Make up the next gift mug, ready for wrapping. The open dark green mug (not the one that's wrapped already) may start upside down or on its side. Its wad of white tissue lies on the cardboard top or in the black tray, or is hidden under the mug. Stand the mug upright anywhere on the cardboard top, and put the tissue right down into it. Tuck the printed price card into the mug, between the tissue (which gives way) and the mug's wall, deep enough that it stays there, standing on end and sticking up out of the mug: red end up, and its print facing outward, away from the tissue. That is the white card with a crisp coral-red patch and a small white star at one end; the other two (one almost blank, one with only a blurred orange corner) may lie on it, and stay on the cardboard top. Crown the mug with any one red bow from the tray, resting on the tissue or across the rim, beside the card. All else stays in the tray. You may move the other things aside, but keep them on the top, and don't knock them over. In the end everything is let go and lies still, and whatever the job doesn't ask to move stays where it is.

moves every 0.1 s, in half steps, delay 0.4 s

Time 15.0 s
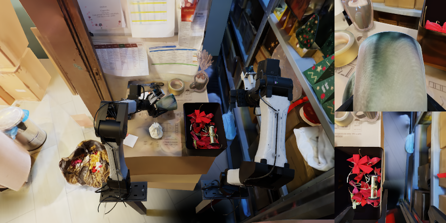C556 R572656361500589546600499502095 L492713396583547530535499406079

L511470514527512483490
L510470511524512482490
L507476505521512483490
L507480501515510486490
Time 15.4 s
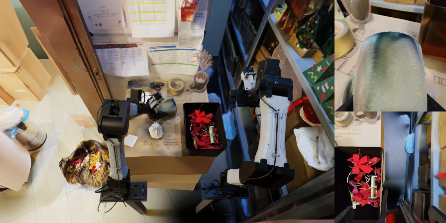C556 R572656361500589546600499502095 L492720396583546530535498406079

L506484499514508487490
L505490497509508487490
L505494497507508488490
L505496496506508488490
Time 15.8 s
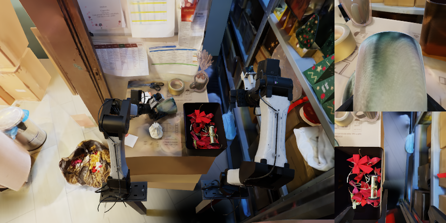C556 R572656361500589546600499502095 L493721398585543531533502406079

L505496496504506489490
L504496494504506489490
L504496494502506490490
L504494494502506490490
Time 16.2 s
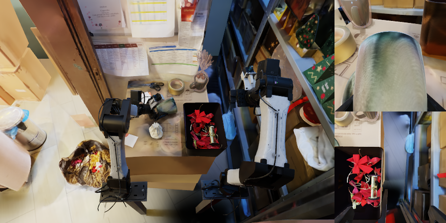C556 R572656361500589546600499502095 L493721398586541531532504405079

L504494494502504490490
L504494494502504490490
L504494494501504493490
L504494494499504494490
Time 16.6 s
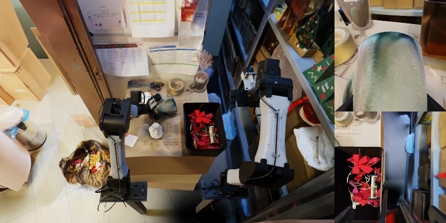C556 R572656361500589546600499502095 L493722398586540531532505405079

L504494494
L504494494
L504494494
L505496496
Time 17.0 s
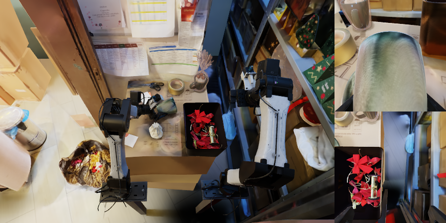C556 R572656361500589546600499502095 L493722398587538531531505405079

L503496496
L501496497
L502498499
hold
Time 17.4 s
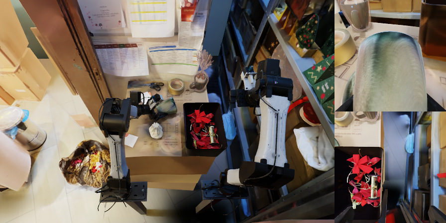C556 R572656361500589546600499502095 L493721398588537530531504405079

hold
L498498501503500501518
L498498501503500501518
L498498501503500501516
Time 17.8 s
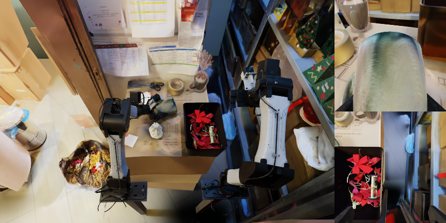C556 R572656361500589546600499502095 L493721397588537530531503405079

L498500505
L497502508504496505500
L497502508503496505500
L495502509503496505500
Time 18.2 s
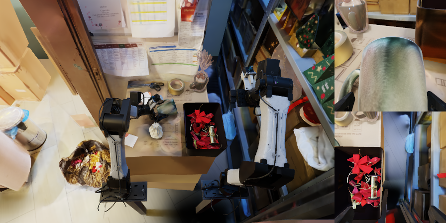C556 R572656361500589546600499502095 L494721396589535528529502404094

L495500509504496505500
L495500509
L496498506
L498498505
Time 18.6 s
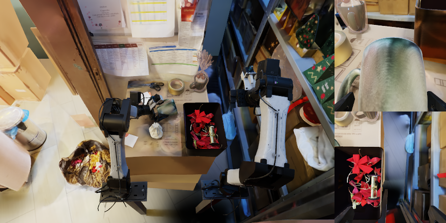C556 R572656361500589546600499502095 L494721396589535528529502404094

L500496504
L501496502
L501496502
L501494502
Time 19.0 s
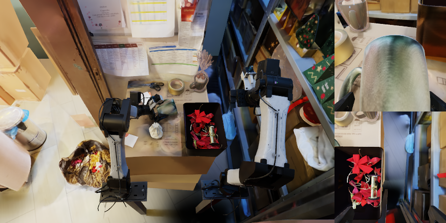C556 R572656361500589546600499502095 L493722397588537529530503405094

L500494500
L500494500
L500496500
L500496500
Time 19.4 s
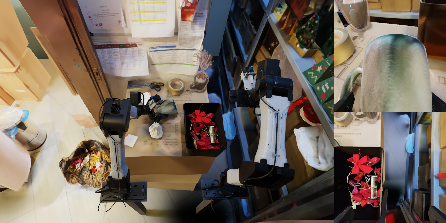C556 R572656361500589546600499502095 L493722397588537530531504405094

L502496499
L502496499
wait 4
L500498500497500504500
L500498500495500509500
L501500502492498520500
L502500508490496529500
L504504509487496537500
L503510505482496542500
L498518501480496545500
L493524495475494550500
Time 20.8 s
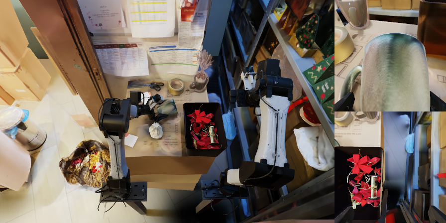C556 R572656361500589546600499502095 L493721397586541529531504405094

L491526491474494552500
L488522488476494556500
L484522485476496556500
L481522483474496557500
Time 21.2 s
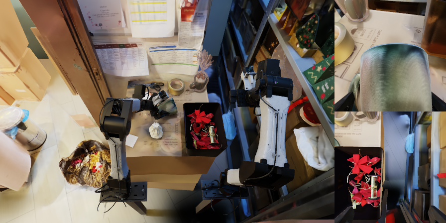C556 R572656361500589546600499502095 L495720399578557527530505405094

L477524480473496560500
L476530478471496560500
L473540475470496561500
L467550469468496562500
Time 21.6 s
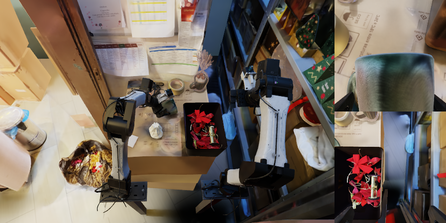C556 R572656361500589546600499502095 L496720399562575523530505405094

L464550466468494562500
L463546465468494562500
L467542467468494562500
L467542467468494562500
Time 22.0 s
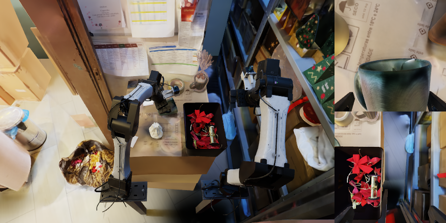C556 R572656361500589546600499502095 L496716400542589520529508404094

L466542465467492560500
L463542465468492558500
L460538464470492552500
L461534465472492549500
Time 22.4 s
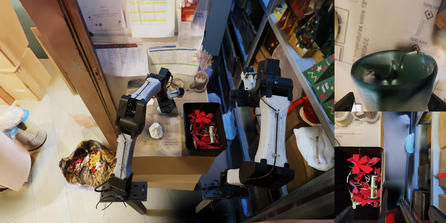C556 R572656361500589546600499502095 L496717400519597513526508404094

L463532465478492537500
L467530467480492527500
L469530468482494522500
L474528475484494517500
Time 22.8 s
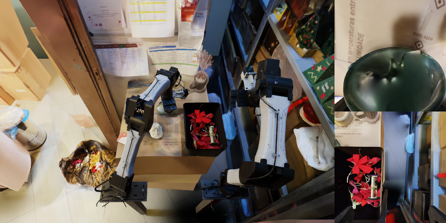C556 R572656361500589546600499502095 L496718400499600506526506404094

L479530479487496515500
L482530480486496513500
L485528483488496512500
L489520487491498509500
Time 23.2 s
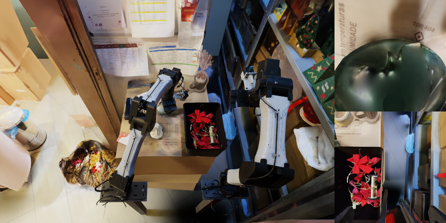C556 R572656361500589546600499502095 L494718398490600503527505404094

L495506494
L500494500
L504492503
L505492502
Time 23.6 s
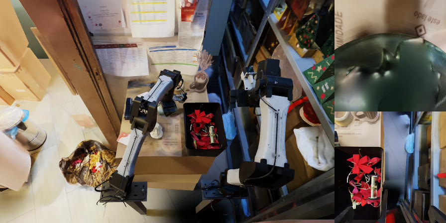C556 R572656361500589546600499502095 L492722396485599497528502404094

L504496500
L503496501
L501496502
hold
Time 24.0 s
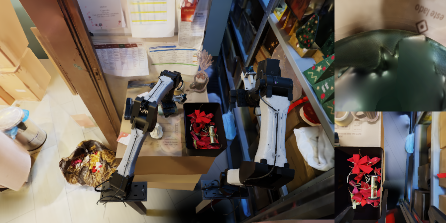C556 R572656361500589546600499502095 L491723395483599496529501404094

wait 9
L501498502502500499460
L500498500502500499460
L502498495499500498460
L500498496499500498460
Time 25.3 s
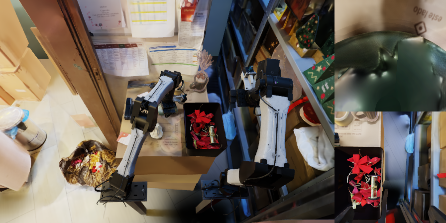C556 R572656361500589546600499502095 L491723395484599496528501404094

L500498496499500498460
L500498496499500498460
L503498496
L503498496
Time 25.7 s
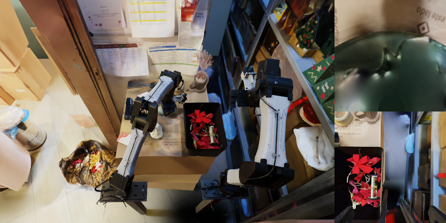C556 R572656361500589546600499502095 L491723396483599497528502404080

L501498497
hold
hold
L503498496
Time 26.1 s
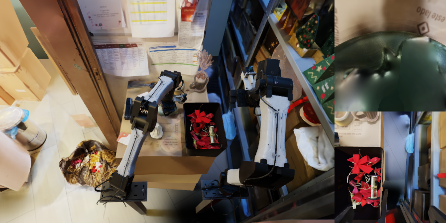C556 R572656361500589546600499502095 L491723396483599498528503404080

L503498496
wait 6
L497498504
L495498507
L494500510504500505490
L495500509504500505490
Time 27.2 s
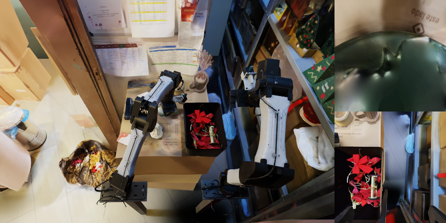C556 R572656361500589546600499502095 L492723395485599496528500404080

L495498509
L497500508
L497500508
L499500507
L501500506
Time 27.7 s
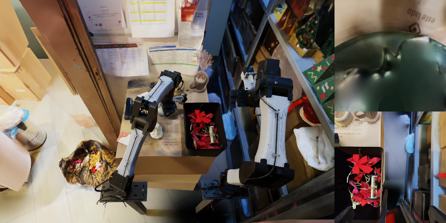C556 R572656361500589546600499502095 L492723394485599495529499404080

L502502504
L501504502
L500506500
L500506500
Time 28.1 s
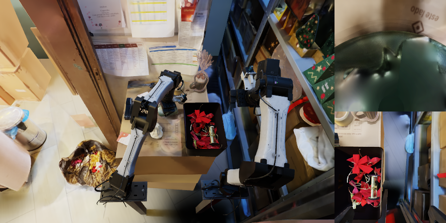C556 R572656361500589546600499502095 L491722395484599496528501404080

L499506498
L499508498
L499508498
L507490497498502492490
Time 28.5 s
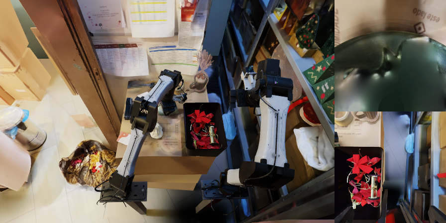C556 R572656361500589546600499502095 L491721396484599497528502404080

L516474497499502485490
L527460505501502471490
L536448514506504457490
L537442522508504447490
L534434530513502440490
L531428532516504437490
L533426531519506433490
